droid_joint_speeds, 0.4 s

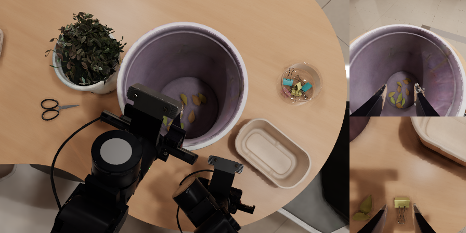R joints 42 126 104 -55 19 54, 392 -32 44, 33 -12 -94, -25 -97 3, 36. L joints -24 121 132 -45 1 1, 542 74 304, 75 -33 -57, -40 -92 1, 38. Camera 452 13 857, 13 9 -99, 4 -100 -8

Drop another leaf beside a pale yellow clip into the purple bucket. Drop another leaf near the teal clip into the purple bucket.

[0.00, 0.00, 0.04, -0.04, 0.00, 0.00, 0.59, 0.00, -0.01, -0.02, 0.03, -0.02, -0.02, 0.57]
